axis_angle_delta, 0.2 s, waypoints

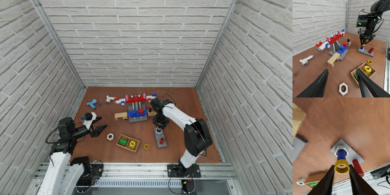R 254 -164 100, -2 1 -100, -59 -81 0, 32. L 218 198 227, 63 -72 -28, -75 -66 -1, 64. Camera -140 -73 889, 64 1 -77, 1 -100 0

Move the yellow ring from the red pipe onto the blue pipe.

right position: 0.0 0.1 -0.2; rotation: 0.23 -0.27 0.94 0.7; gripper: 0.0
left position: 0.0 0.0 0.0; gripper: 6.4
